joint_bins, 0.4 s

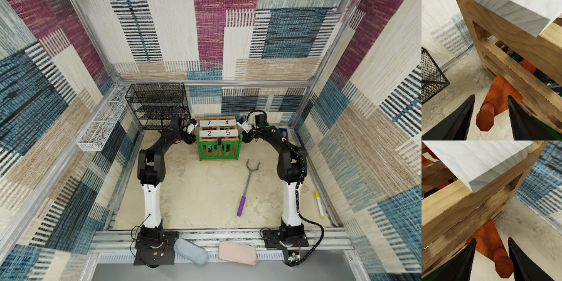R joints 7 129 107 -29 -27 -31, 565 -157 109, 50 52 -69, 74 -67 2, 53. L joints -8 129 107 -28 25 29, 567 157 104, 51 -49 -70, -71 -71 -2, 54. Camera -124 30 897, 64 1 -77, -1 -100 -2

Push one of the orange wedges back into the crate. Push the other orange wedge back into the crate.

129 129 130 126 128 129 148 128 127 125 131 129 128 150
